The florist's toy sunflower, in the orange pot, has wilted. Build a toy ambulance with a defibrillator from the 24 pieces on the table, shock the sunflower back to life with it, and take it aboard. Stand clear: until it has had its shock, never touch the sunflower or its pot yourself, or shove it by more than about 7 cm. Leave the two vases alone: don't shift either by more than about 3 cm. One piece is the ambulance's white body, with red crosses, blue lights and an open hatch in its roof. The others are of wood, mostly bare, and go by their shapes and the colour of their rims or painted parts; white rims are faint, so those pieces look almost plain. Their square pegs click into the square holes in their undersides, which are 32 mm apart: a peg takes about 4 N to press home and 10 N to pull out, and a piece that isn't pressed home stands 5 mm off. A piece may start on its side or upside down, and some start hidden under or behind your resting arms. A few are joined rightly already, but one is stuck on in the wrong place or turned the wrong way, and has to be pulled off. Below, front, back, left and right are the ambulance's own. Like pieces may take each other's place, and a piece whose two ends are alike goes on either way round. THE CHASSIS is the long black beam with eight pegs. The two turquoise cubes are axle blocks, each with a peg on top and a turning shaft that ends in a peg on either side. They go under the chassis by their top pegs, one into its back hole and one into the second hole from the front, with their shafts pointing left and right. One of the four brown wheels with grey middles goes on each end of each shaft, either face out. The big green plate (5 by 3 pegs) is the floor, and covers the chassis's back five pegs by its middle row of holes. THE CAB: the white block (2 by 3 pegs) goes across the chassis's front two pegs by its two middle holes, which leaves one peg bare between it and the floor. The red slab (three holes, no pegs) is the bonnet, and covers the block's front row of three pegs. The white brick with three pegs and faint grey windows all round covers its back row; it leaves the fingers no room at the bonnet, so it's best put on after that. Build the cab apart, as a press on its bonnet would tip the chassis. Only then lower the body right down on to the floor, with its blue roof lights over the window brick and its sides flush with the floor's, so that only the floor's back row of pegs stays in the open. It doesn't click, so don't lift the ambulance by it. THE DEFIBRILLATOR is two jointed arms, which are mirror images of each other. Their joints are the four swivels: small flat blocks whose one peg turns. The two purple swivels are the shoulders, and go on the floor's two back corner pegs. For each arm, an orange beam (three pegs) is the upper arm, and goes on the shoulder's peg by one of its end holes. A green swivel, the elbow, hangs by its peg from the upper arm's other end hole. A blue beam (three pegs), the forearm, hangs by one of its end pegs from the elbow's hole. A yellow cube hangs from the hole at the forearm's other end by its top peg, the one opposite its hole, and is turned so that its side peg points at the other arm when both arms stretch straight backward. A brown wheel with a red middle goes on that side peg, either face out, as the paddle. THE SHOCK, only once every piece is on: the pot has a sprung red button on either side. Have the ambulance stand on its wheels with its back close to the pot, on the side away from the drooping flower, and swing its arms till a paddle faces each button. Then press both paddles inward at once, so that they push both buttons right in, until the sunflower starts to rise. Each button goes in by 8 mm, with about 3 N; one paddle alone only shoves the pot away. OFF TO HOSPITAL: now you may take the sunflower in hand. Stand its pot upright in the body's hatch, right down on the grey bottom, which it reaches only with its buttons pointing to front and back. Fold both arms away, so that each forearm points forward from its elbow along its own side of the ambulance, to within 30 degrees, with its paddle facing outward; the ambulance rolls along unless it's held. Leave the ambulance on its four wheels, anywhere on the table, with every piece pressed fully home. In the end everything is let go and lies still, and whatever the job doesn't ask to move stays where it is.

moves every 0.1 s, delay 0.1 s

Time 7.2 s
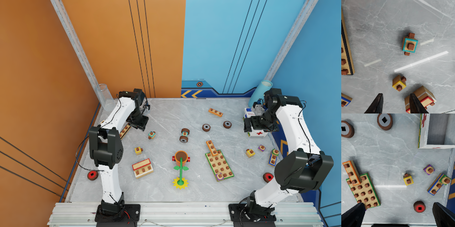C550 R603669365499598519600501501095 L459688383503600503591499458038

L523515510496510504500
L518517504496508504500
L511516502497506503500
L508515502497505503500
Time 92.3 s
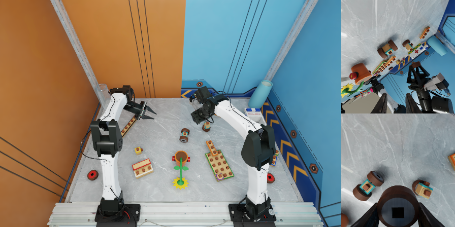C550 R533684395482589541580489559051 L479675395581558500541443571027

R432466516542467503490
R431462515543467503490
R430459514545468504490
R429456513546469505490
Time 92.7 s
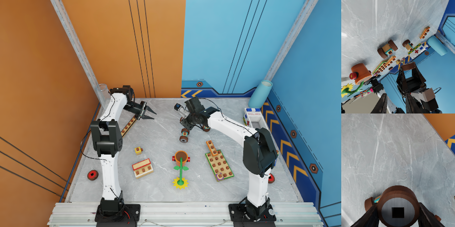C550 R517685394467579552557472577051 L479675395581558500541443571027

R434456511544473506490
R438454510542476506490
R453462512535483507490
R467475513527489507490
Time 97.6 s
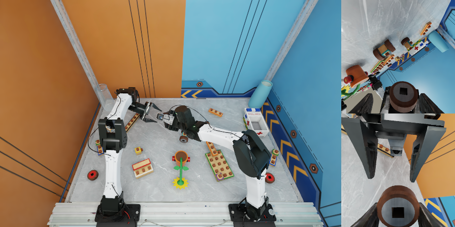C550 R492677395443546568531435570051 L484680398586551494540442571065

R499497501 L502501501
R500497501 L502501501
R500497501
R500497501
R500497501
R500497501
R499497501
R500497501
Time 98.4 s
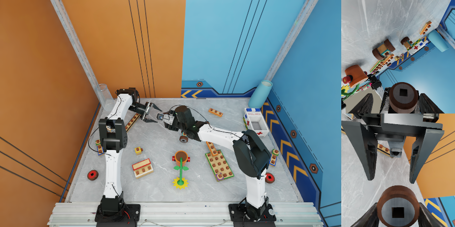C550 R492677396442546568531435570051 L485681398586551494539442571065

R500497501
R499497501
R500497501
R500497501
R500497501
R500497501
R499497501
R500497501 L502497500
R500497501 L505496501
R500498500 L507494501499501500500
R500498500 L507495501
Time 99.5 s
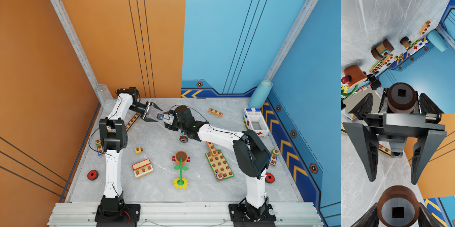C550 R492677396442546568531435570051 L486679399586551494539441571065

R500498500 L505498499
R500498500 L501501496496500500500
R500498500 L499501496497500500500
R500498500 L499501497
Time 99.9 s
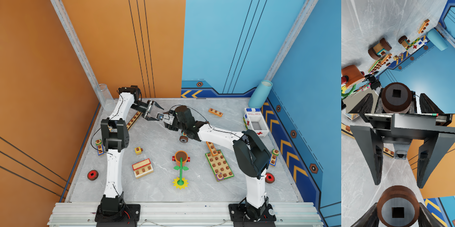C550 R492677396442546568531435570051 L487679400586550493540441571065

R500498500 L499501498
R500498500 L499501498
L499501498
L499501498
L499501498
L499501498
L499501498
L499501498
hold
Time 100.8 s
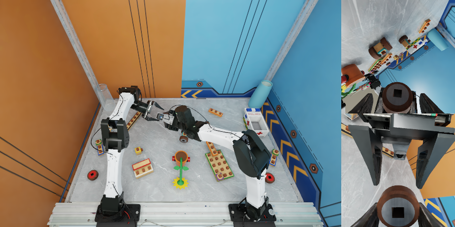C550 R492677396442545568531435570051 L487679399586550493540442571065

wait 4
L503502498
L505503498499501501500
L506503499
L508502500500501502500
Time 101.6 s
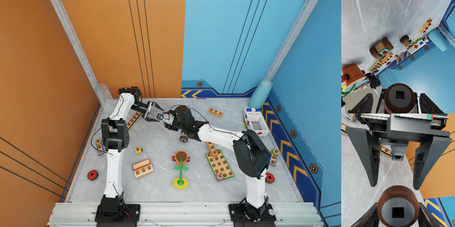C550 R492677396442545568531435570051 L488680398586550492540443572065

L509503501500501503500
L508504502500501503500
L508505503500501503500
L507506502500501504500
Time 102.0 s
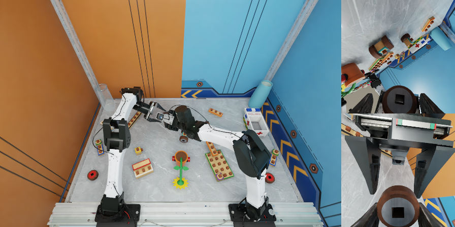C550 R492677396442545568531435569051 L491680398586550490542444571065

L506505502500501504500
L506505501500501505500
L506506502500500505500
L504506501500500505500
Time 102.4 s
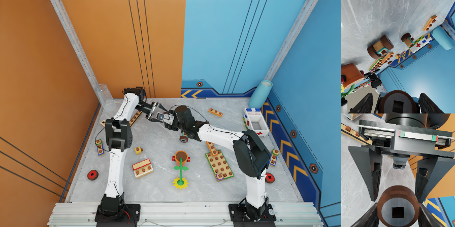C550 R492677396442545568531435569051 L494681398586550488543444571065

L501506502500500505500
L499506503501500505500
L498505504501499505500
L498504503501499505500
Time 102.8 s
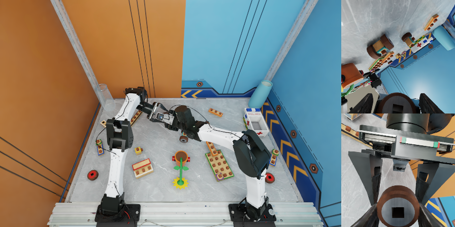C550 R492677396442545568531435569051 L494681397585550487543445571065

L498504503501499505500
L498504503502500505500
L498504503502500504500
L498503503502500504500
L498503503502500504500
L498503503502500504500
L498503503502500504460
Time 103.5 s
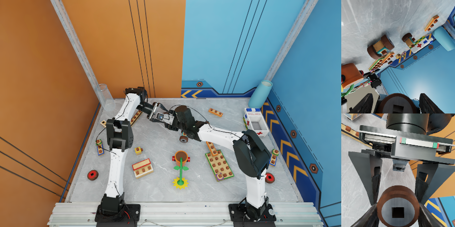C550 R492677396442545568531435569051 L494681398585551487543445572065

L498504503502500504460
L498504502501500504460
L498503502503500504460
L498503502503500504460
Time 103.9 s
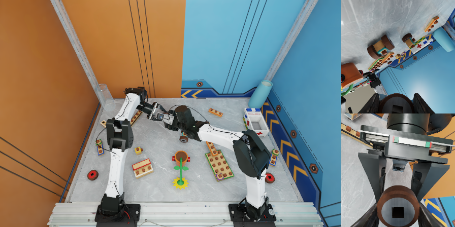C550 R492677396442545568531435570051 L494681398585551487543447573049

L498503502504501504490
L498503502504501504490
L498503502504501503490
L498503502504501503490
L498503502504501503490
L499503502504501503490
L499503502504501503490
L498503502504501503490
L498503502504501503519
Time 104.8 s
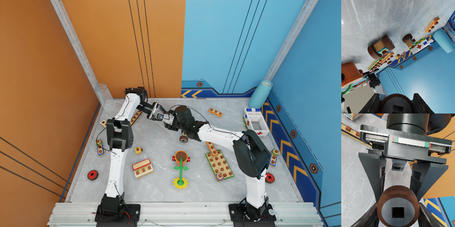C550 R492677396442545568531435570051 L494682398585551487543448574048

L499503502504501503519
L499503502504501503517
L499502502504501503500
L499502501503501503500
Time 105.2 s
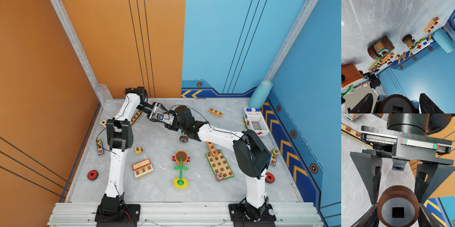C550 R492677396442545568531435569051 L494682398585552487543447573065

L499502501503501503500
L494498501502501502500
L489494502501500502500
L484491502500500501500
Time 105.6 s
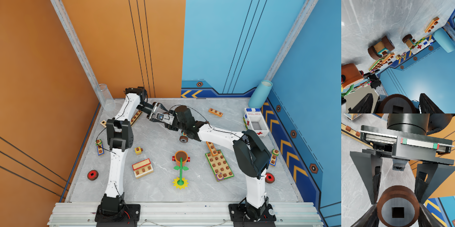C550 R492677396442545568531435569051 L494681398585552487544446572065

L481490501498499500500
L481493500497499500500
L484495498496499500500
L491496495496500500500
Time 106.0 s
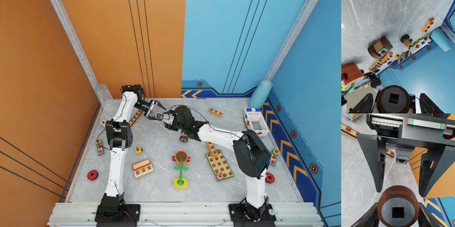C550 R492677396442545568531435570051 L489679400585552489543445572065

L496497495496501500500
L497497496497501500500
L497497496497501500500
L497497496497501500500
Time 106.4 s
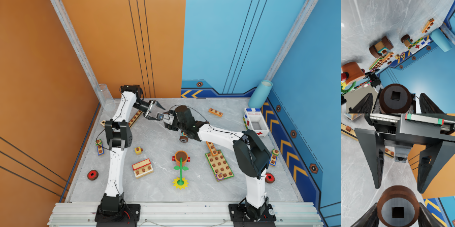C550 R492677396442545568531435570051 L489679400585552489543445572065

L497497496497501500500
L497497496497501500500
L497497496497501500500
L497497496496501500500
L498497496496501500500
L499497496496501500500
L500498495496501500500
L500498495495501500500
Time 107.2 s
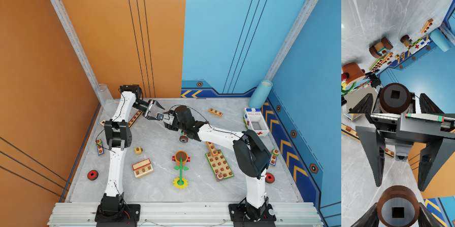C550 R492677396442545568531435570051 L488678400585552490542445572065

L500498495495501500500
L500498495496500501500
L500498495497501502500
L501498495498502505500
L501500494499501506500
L501502493498501506500
L499503493497501506500
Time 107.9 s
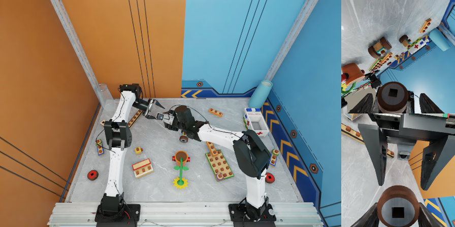C550 R492677396442545568531435569051 L488677400585552491543443570065

L500503493497501505500
L500503493497501505500
L500502493497500505500
L500502493497500505500
L500502493497500504500
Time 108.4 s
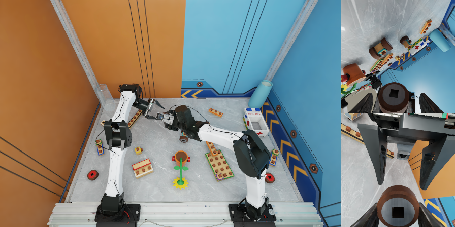C550 R492677396442545568531435569051 L488678400584553491543444570065

L500502493497501504500
L501502493496501505500
L501501492496502506500
L501502490496501508500
L501502490496501507500
L501501490496501506500
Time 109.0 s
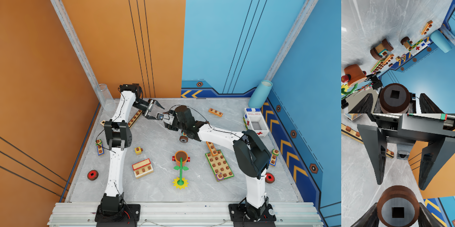C550 R492677396442545568531435569051 L488678400583555491545445570065

L501500490496500505500
L501500491496500505500
L501499491496500505500
L501499491497500505500
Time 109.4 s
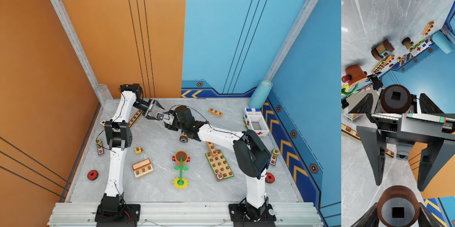C550 R492677396442545568531435569051 L488679400583556490545445570065

L501499491497500504500
L501498491497500504500
L501497492498500504500
L501495493499501504500
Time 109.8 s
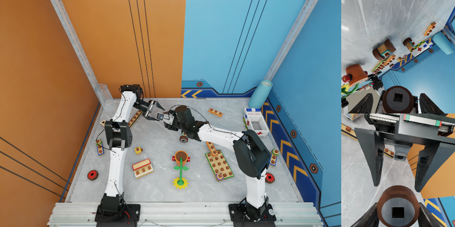C550 R492677396442545568531435569051 L488680400582556489545447571065

L501495493499501504500
L501494492498501505500
L501495491498500505500
L501496491498500505500
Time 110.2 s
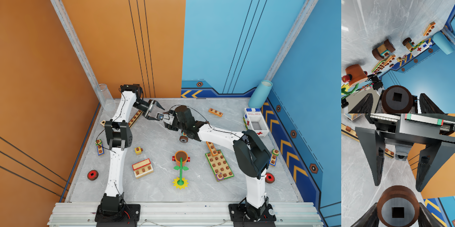C550 R492677396442545568531435569051 L488679400582556490545446571065

L501495491498501504500
L501495491498501504500
L501495491498501504500
L501495491498500504500
L501495491498500504500
L501495491498500504500
L501494492499501504500
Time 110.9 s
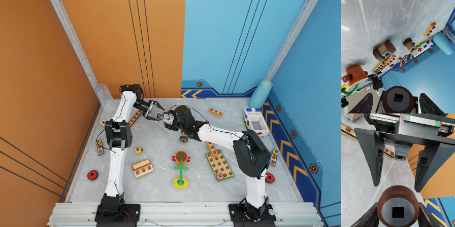C550 R492677396442545568531435569051 L488680400582556489546447572065

L501493492499501504500
L501493493499501504500
L501492493499500503500
L500492493499500503500
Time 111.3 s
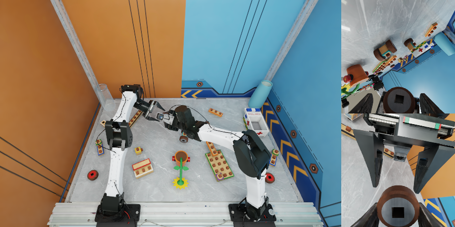C550 R492677396442545568531435569051 L488680399581557489546448571065

L500492493
L501491493498501503500
L501489492498502504500
L503489489498500504500
L503489490499500504500
L502488490499500504500
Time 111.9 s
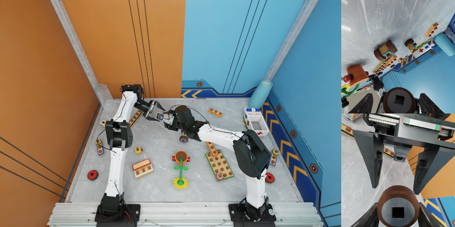C550 R492677396442545568531435569051 L489680399581558489547448572065

L500491492499500503500
L499494493498500503500
L499495493498500503500
L499495493498500503500
L499495493498500503500
L499495493498500503500
